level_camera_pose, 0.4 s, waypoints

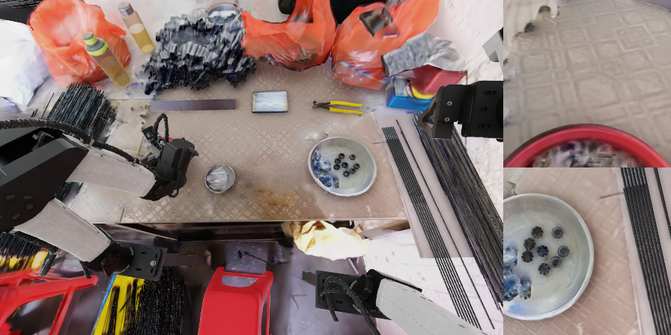R 304 286 198, 7 88 47, 99 -2 -13, 94. L -319 576 339, -46 42 78, 86 0 51, 94. Camera 593, -6 91 41, 100 6 0
R576572299507588547599498487094 L420644335454542578586500551094

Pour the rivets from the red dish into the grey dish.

L420644335453542577586501552035
